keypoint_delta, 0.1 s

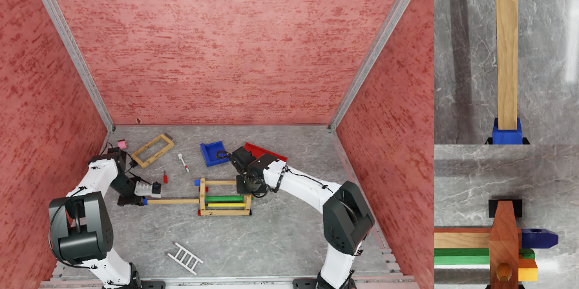R 125 786 424, -1 97 26, 100 0 3, 16. L -271 798 380, 26 96 -1, 2 -2 -100, 17. Camera 885, 1 77 64, 100 -1 0

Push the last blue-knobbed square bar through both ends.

R500500500516500500484500499 L507499500501501517501500484
